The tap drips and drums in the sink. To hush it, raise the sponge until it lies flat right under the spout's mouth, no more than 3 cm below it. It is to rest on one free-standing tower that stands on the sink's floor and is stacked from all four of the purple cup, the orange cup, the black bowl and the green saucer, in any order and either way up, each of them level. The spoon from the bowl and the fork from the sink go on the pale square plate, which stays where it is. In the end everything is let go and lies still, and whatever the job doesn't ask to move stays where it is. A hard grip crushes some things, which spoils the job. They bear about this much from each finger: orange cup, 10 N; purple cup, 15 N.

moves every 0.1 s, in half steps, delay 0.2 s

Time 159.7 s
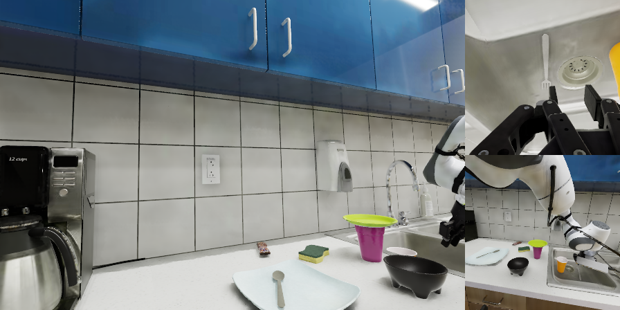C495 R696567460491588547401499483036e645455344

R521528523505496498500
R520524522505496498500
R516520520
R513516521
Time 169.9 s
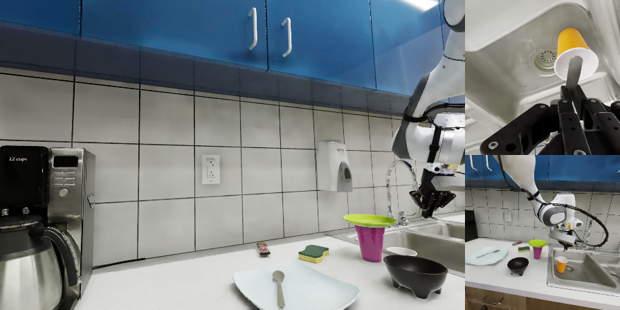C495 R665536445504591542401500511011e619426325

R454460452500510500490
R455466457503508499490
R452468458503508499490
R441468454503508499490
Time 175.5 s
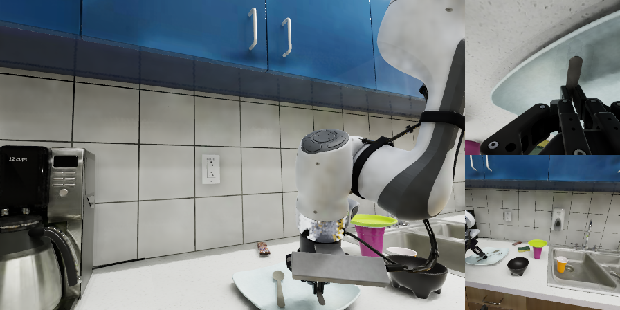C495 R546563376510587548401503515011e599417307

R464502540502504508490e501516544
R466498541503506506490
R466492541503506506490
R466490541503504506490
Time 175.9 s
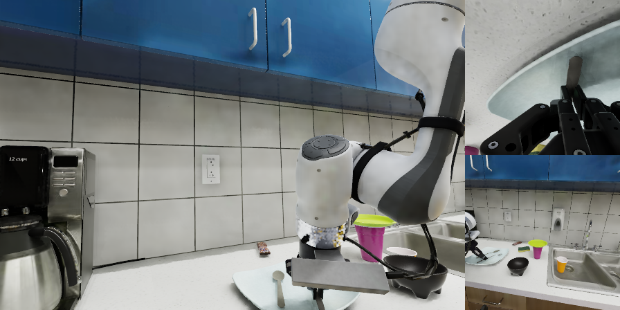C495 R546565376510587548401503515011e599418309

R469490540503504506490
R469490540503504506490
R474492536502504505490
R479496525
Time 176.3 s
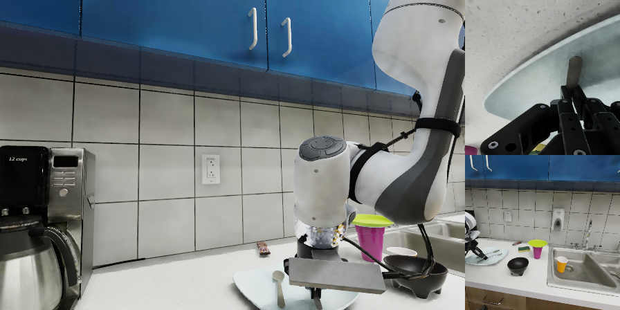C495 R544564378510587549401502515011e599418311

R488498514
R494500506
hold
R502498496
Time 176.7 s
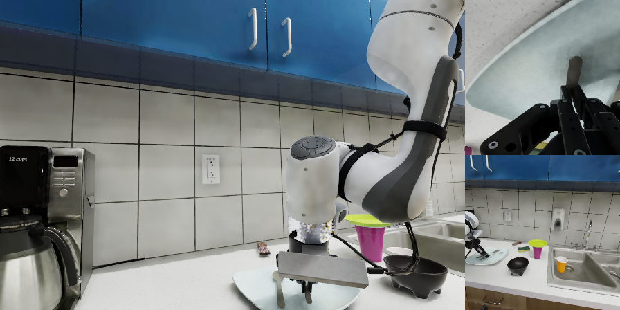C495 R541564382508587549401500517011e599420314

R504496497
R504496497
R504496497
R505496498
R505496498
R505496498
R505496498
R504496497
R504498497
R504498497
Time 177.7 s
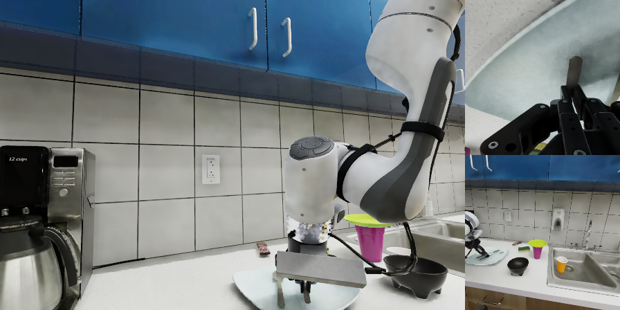C495 R541564382508587549401500517011e599420314

R502500496
hold
hold
hold
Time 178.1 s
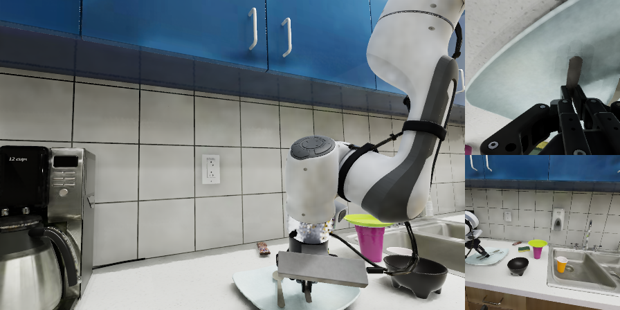C495 R541564382509587549401500517011e599419313

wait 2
R498500499500500500522
R498500499500500500522
R498476499500500500522
R498452499500500500513
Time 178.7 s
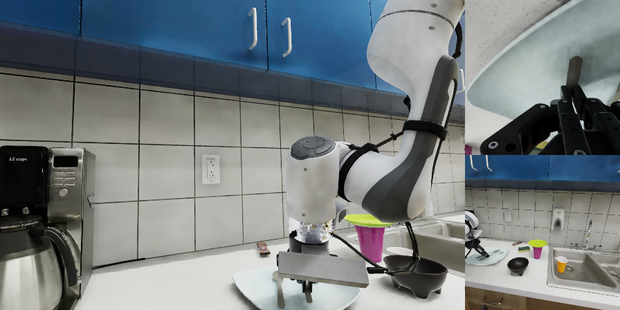C495 R542564381509587549401501517019e599419312

R518424505495500497505
R540408511490502492500
R574422520484502484500
R595444523479504479500
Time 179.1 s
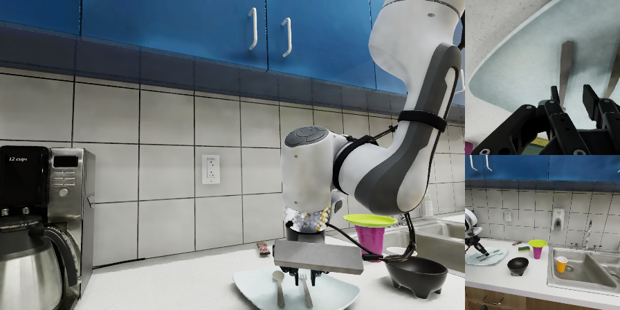C495 R542557381511589544402503518032e598417305

R594468520478502481500
R600486521475504479500
R602492522471506477500
R592496523470506479500
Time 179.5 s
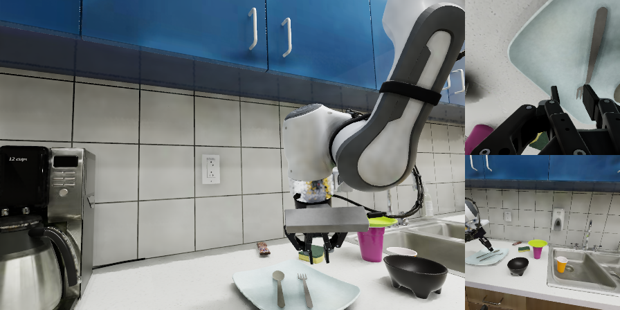C495 R554549385520592534403514520032e597414294

R588492528469506478500
R586492531467506477500
R578494532468506480500
R576498533467506482500
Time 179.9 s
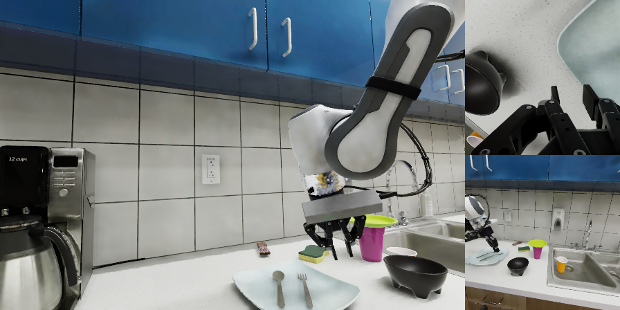C495 R569547386532592521406528520032e598414294

R569502531467506484500
R562504529471508486500
R551506528474506490500
R535508524481506494500
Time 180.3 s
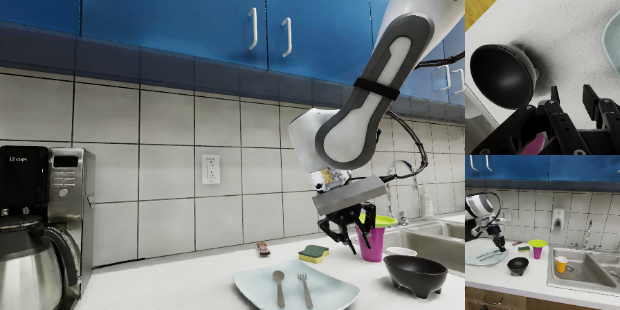C495 R579545389541591509410539518032e600415299

R530508524483504493500
R530506521486504492500
R530504521488504493500
R529504523488502493500
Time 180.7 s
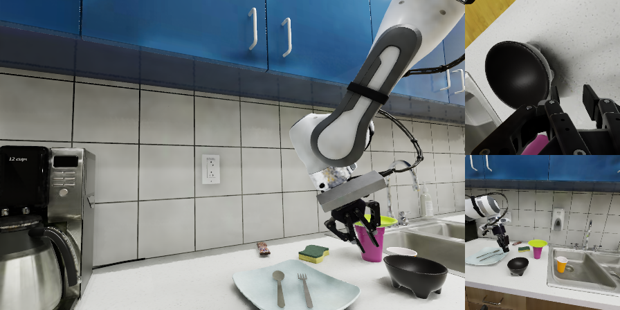C495 R585545390545589499412544516032e602416305

R530504524490502492500
R530504524490502492500
R530504524490502492500
R526506523492502493500
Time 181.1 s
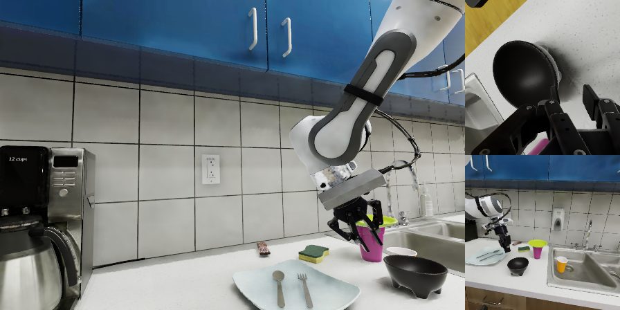C495 R587545391546588496413547515032e603417307

R521506523494500494500
R518506521496500495500
R516506520
R515506518
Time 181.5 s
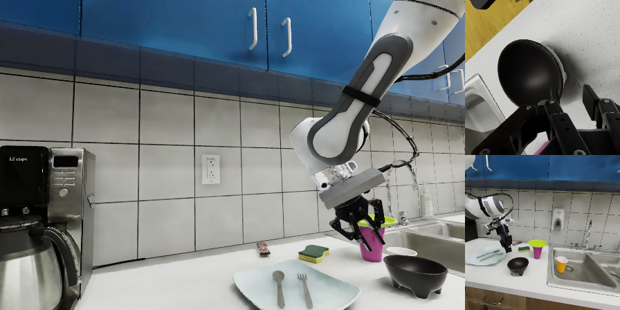C495 R589545391547588492413548514032e604417309

R515506518
R512506516
R508506511
R503504506
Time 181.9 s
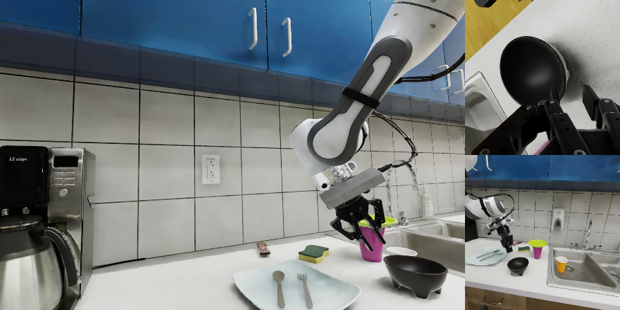C495 R590545393549587492414549514032e604418311

hold
hold
R499496497
R499496497
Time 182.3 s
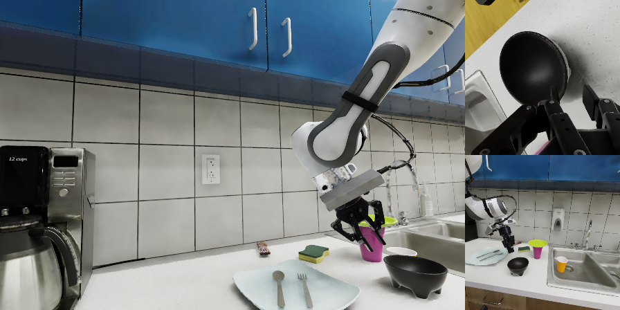C495 R591546394549587491414550513032e605419313

R499496497
R499496497
R499496497
R499496497
R499496497
R499498497
R499498497
R500500496
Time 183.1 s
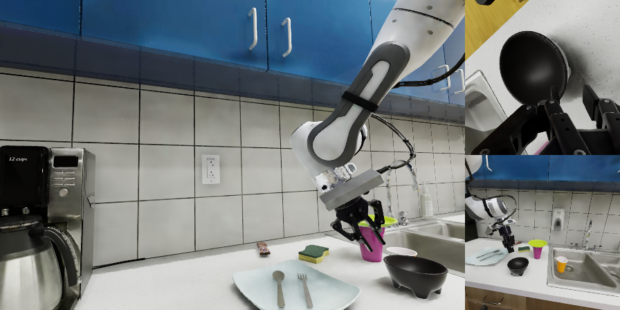C495 R591545394549587491414550514032e605419313

R500500496
R502502496
R502502496
R502502496
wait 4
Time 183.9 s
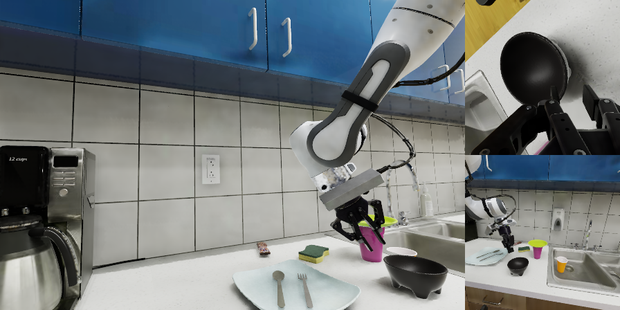C495 R591545394549587491415550514032e605419313

hold
R507522499
R517544498
R524560497
R525568500
R523568504
R518560505
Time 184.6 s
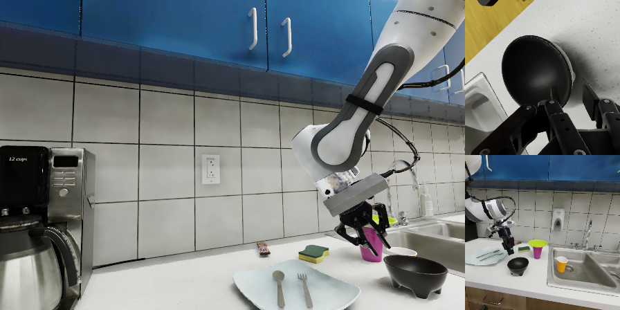C495 R593549392551586492415552514032e605419314

R512550507
R507536508
R505532507
R505530507
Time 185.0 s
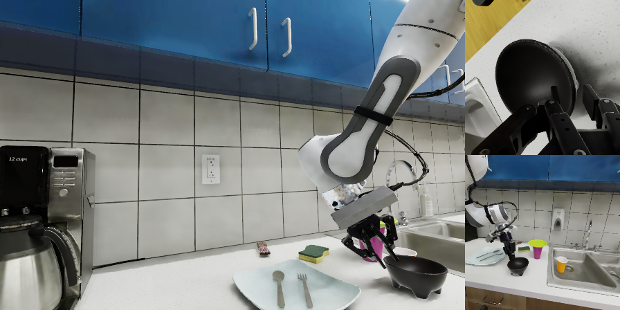C495 R597555391551586491415552514032e607420317

R505532507
R508534507
R508534507
R505530507
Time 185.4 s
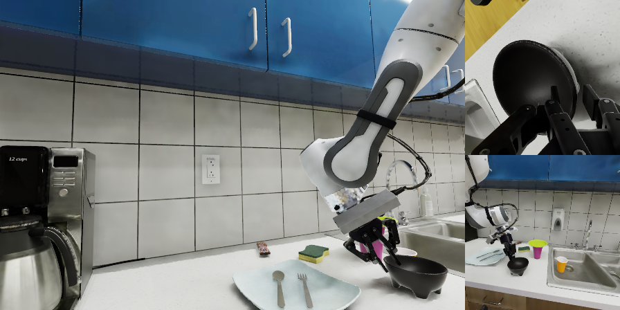C495 R598557391551586492415552514032e608421318

R502526508
R500522509
R498518508
R498518508
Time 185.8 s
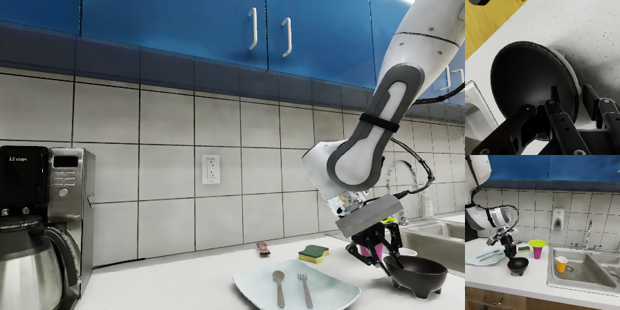C495 R599559391551586491415552514032e608422319

R498516508501500503468
R499516506501500503468
R499512506501500503470
R499506506501500503479
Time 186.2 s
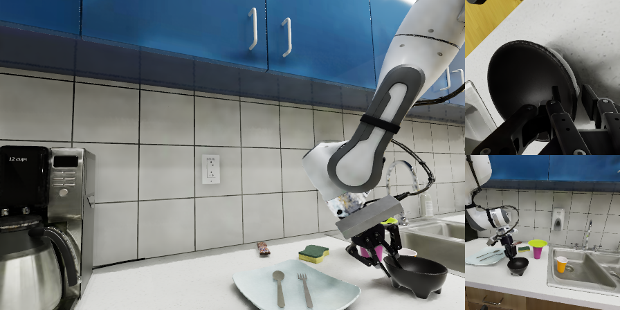C495 R599560391550586492415551514025e608422320

R500500504500500500488
R498500504500500500488
R498500504500500500488
hold
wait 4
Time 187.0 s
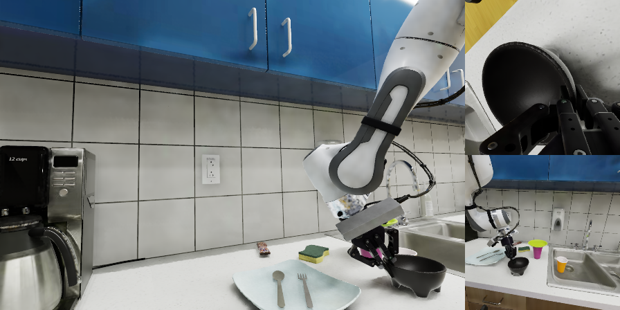C495 R599561392549587492415550514012e609422321

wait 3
R503480499
R505458498
R534452500500492500490
R564446501498482499490
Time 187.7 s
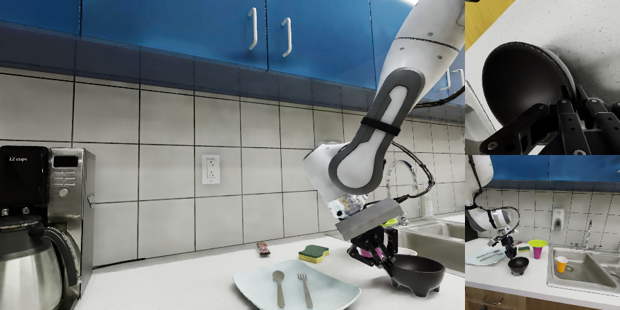C495 R599561393549587492415550514012e609422320

R571448496498480499490
R585458494498476499490
R592468494500470500490
R601476499501466498490
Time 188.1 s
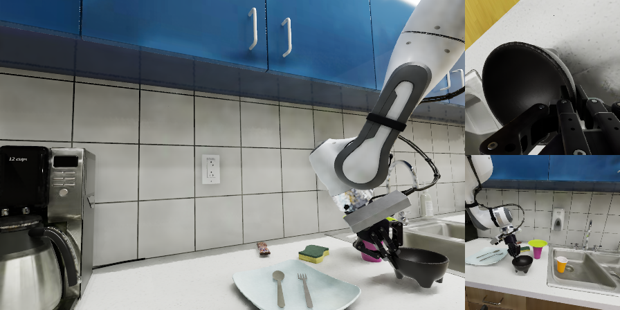C495 R605557395549587494414549510012e610421317

R581478494501474498490
R578478504501472498490
R574478518501470498490
R581476531502466496490
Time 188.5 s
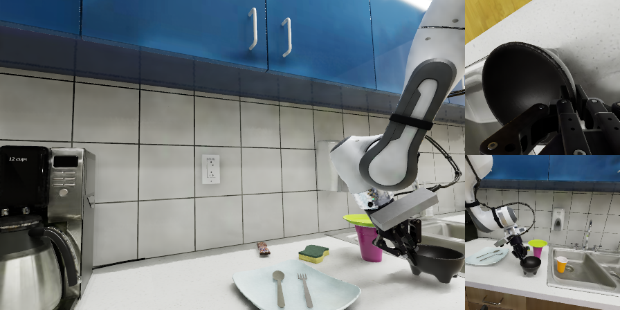C495 R618557397549587500413549500012e612419313

R566478521499474497490
R564480528499474497490
R561482538499472497490
R566482555501468498490
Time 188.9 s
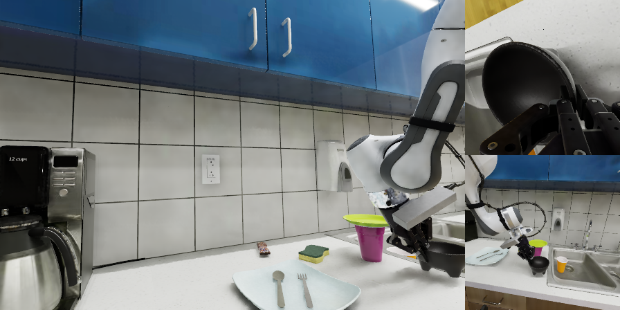C495 R628556402549587506413549490012e614419313

R554484548500474500490
R557488554500474500490
R559490560498472499490
R565490568498468499490
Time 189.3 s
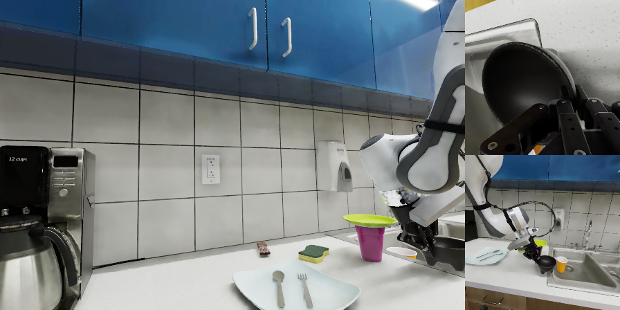C495 R637555407548587512415550480012e618419314

R552490556500474500490
R555490558500474500490
R557490563500472500490
R565486572500468500490
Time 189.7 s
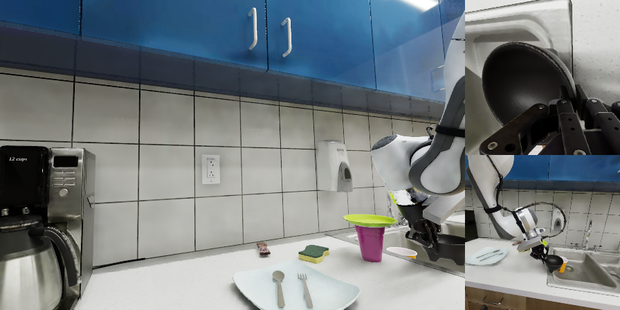C495 R646555415546587518418550471012e622421317

R552486558500474500490e519514520
R556488560500474500490e521516521
R556488565501470498490
R560486574501468498490
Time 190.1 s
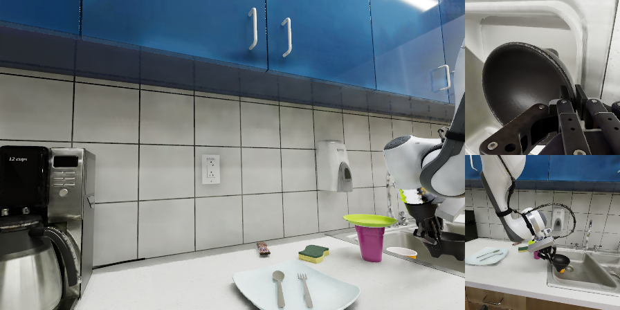C495 R654556422543587522421549462012e627424320

R548484563501474498490
R550488566501472498490
R552492572501470498490
R560494581503466499490
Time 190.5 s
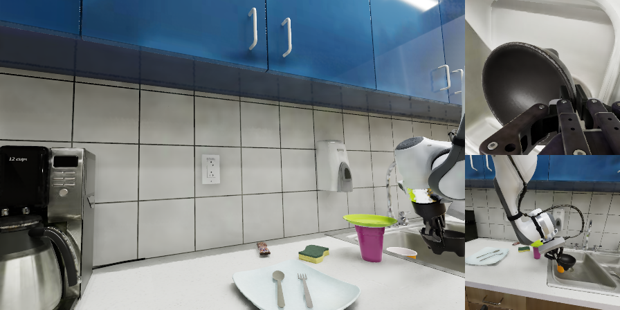C495 R663556430541587527426549453012e631428324

R548492565503474499490
R548500570503472499490
R547504576502470501490
R550506587502466501490
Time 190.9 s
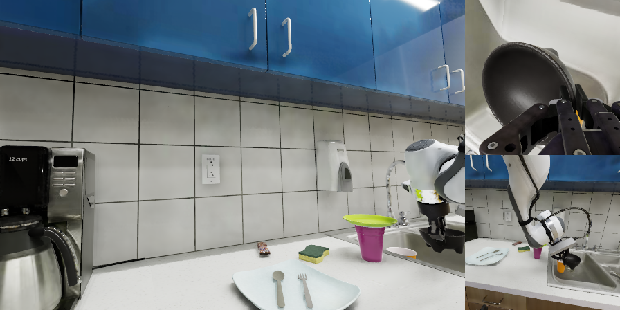C495 R671557438538587531433549445012e637433327

R537502573504474502490
R535508578504474502490
R530514583504472502490
R533518593504468502490
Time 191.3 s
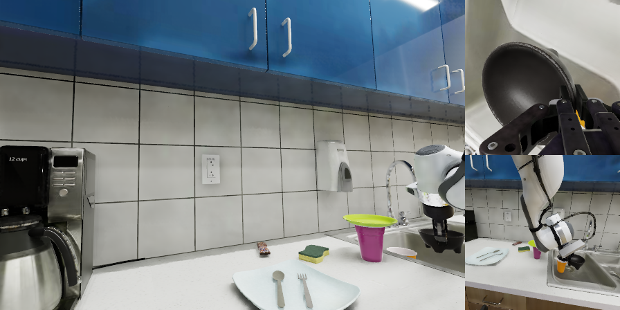C495 R679561447533587536441549436012e645441332

R524510577505476503490
R526516581505474503490
R526520585505472503490
R529524596505468503490
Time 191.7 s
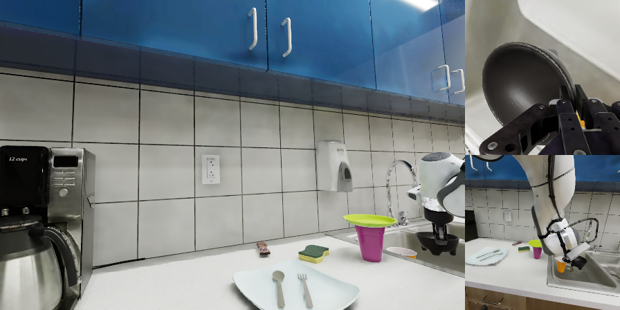C495 R683566454530588538448548430012e650449335

R523512579505476503490
R526518581506476501490
R529520584504474500490
R530524594504470500490
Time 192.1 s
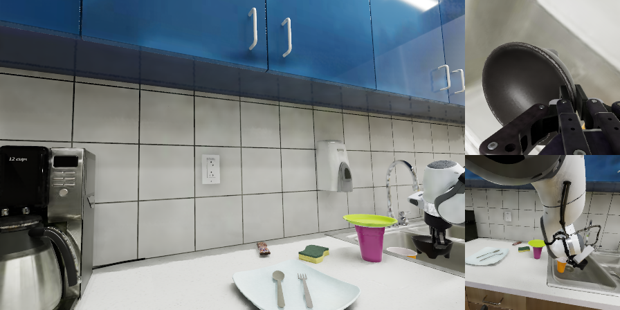C495 R688573464523588542457548424012e657461339

R524514577504478502490
R523526570504482502490
R519534561504484502490
R515536556504484502490
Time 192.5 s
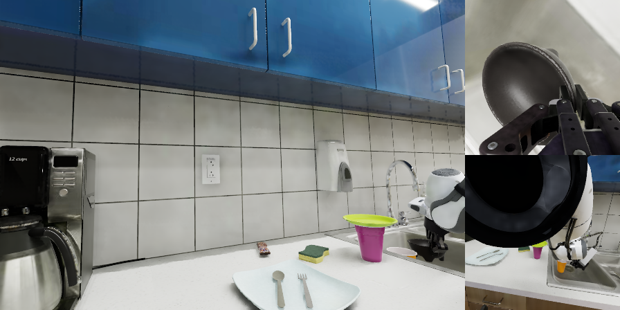C495 R691578472519587545464549420012e660473341

R508520548504488502490
R504516539504490500490
R501510532503494499490
R496506528503494499490
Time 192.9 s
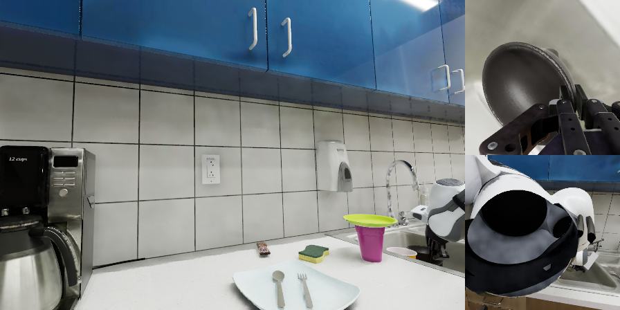C495 R693586476516587546468549419012e661484343

R493502526503494499490
R493496526503494499490
R494492524503494499490
R494490524504496497490
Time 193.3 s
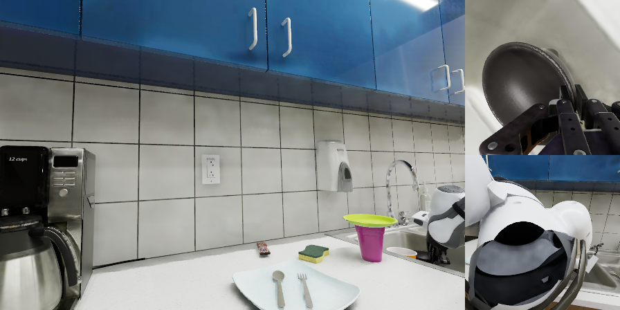C495 R694591477515588546468548418012e661489344

R494490524504496497490
R494490524504496497490
R495486522504494497490
R494486519504494497490
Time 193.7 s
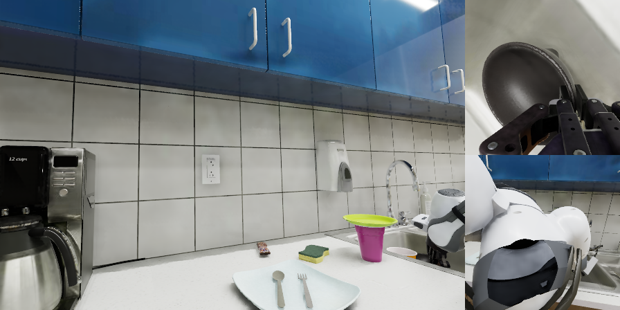C495 R694594477515588546468548419012e661492345

R495486518503494499490
R493486517
R493486517e487494511
R491486516e487494511
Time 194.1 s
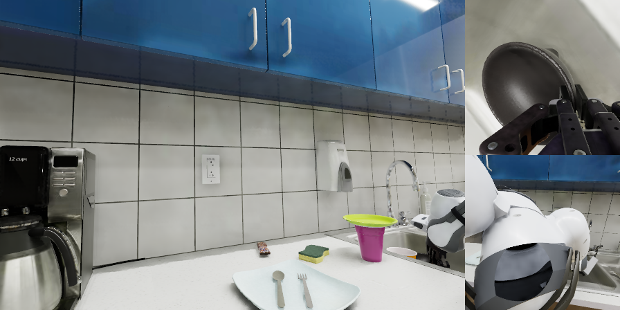C495 R694594478516587546468549419012e660493345

R491486516
R493486512
R499486506
R505488503
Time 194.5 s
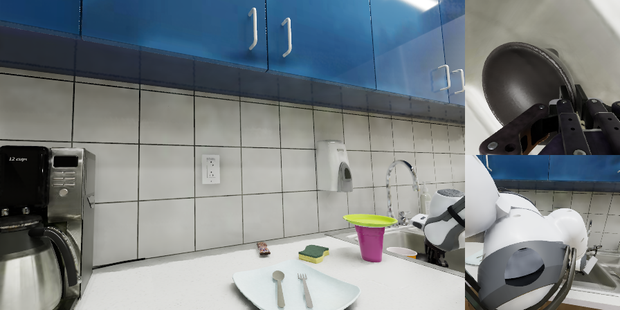C495 R693594479514587547470549418012e659493346

R508490498
R506492497
R502494496
R497494496
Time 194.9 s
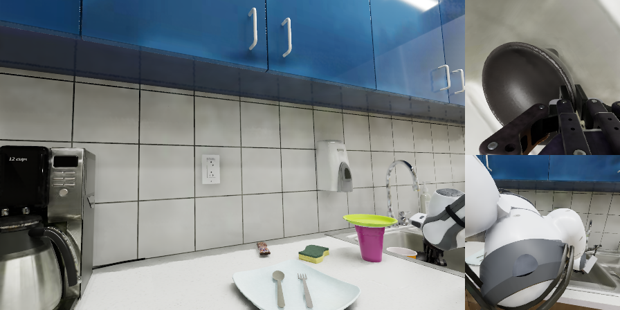C495 R693593480514587548470550419012e659493347

R496498495
R496500495
R494502494
R494502494
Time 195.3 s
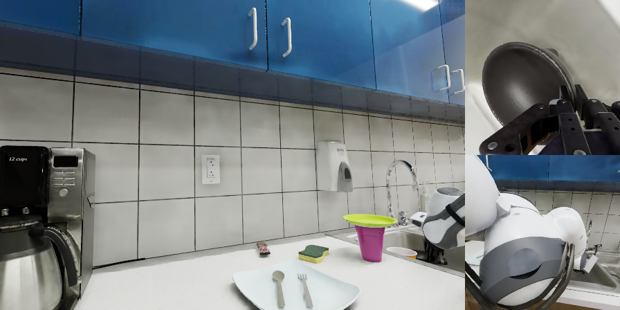C495 R694592480515586548470550419012e659492347

R496502495
R497500496
hold
hold
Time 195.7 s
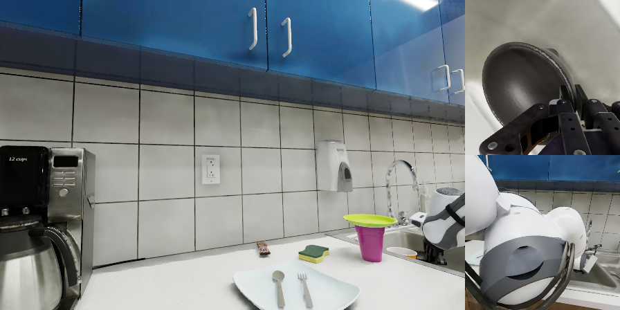C495 R693592480515587548471550418012e659492347

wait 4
R502506501
R501512503
R501512503
R501510503
R500510504
R500510504
R500510504
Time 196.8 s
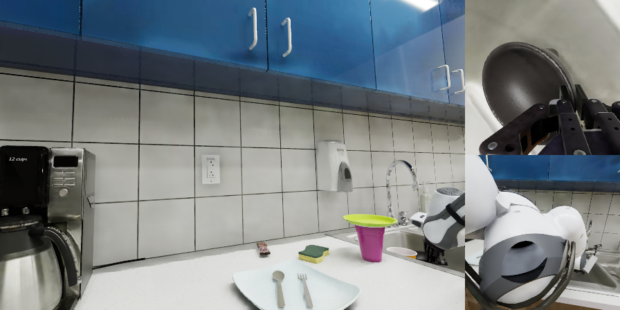C495 R693592479515587547471550418012e659492346

R500510504
R500508504500502500520
R502506505500502500520
R503504506501502498520
R503502506501502498512
R502504505
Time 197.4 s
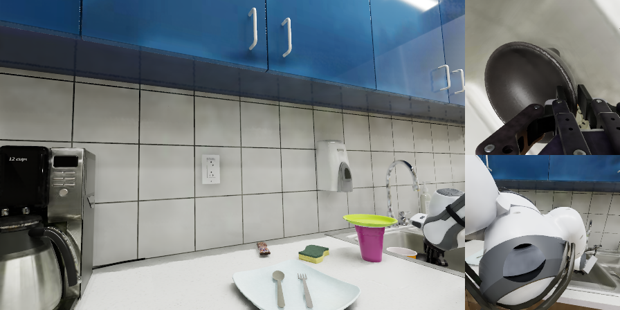C495 R693593479514587547470549418024e659492347

R502504505
R502504501
hold
hold
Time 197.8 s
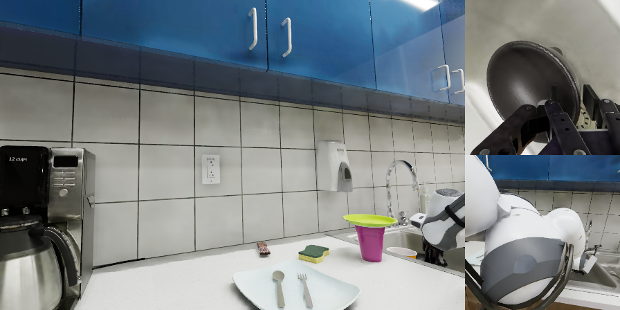C495 R693593480515587548470550419032e658493347

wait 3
R498490495
R497480489
R495470484
R494462478
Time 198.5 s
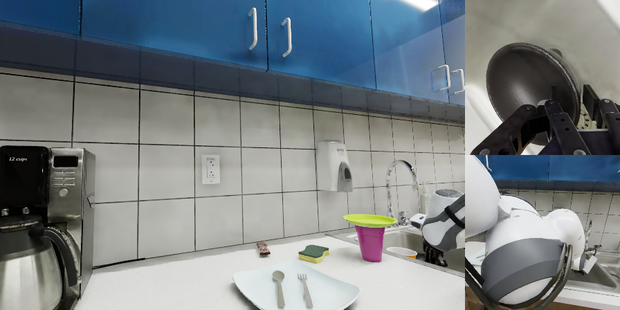C495 R693594480515587547470550419032e658493347

R487448465
R484438455
R478418440
R474402426
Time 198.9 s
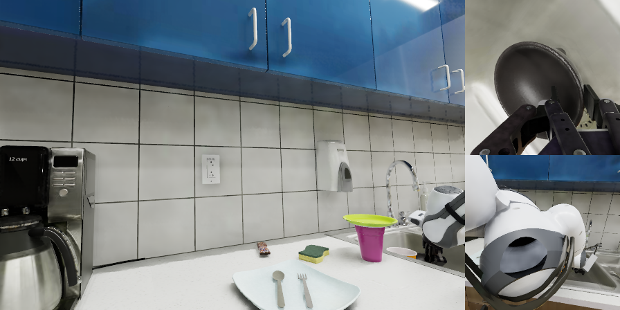C495 R693590480516586548469551419032e658489346

R454384413500502500494
R433374402504508497494
R439406412501506498495
R429404404500510496500
